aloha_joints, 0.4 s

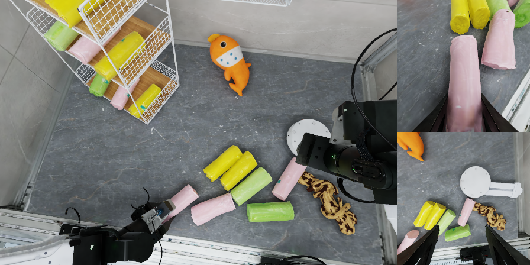R joints 10 82 85 -74 6 19, 303 -264 223, 33 -5 -94, -16 -99 -1, 79. L joints -77 56 9 -4 -22 -25, 115 93 28, 50 -50 -71, -70 -72 1, 45. Camera 150 -3 723, 31 5 -95, 15 -99 0
[-1.345, 0.970, 0.163, -0.071, -0.386, -0.428, 0.51, 0.180, 1.433, 1.486, -1.292, 0.111, 0.334, 0.90]

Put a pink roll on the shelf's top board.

[-1.179, 0.714, 0.366, -0.486, -0.276, -0.295, 0.38, 0.180, 1.433, 1.486, -1.292, 0.111, 0.334, 0.90]
